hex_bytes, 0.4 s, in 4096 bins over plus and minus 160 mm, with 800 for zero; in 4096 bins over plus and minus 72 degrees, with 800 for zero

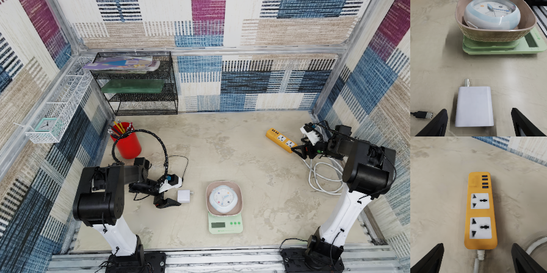R 431 809 616, -55 58 61, 75 2 66, 79. L -119 827 378, 82 57 0, 2 -2 -100, 75. Camera 875, -1 77 64, 100 1 0

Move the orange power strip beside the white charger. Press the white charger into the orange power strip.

72E80F94F8067FE80320C7857FC9587FE7FD7FE2B4
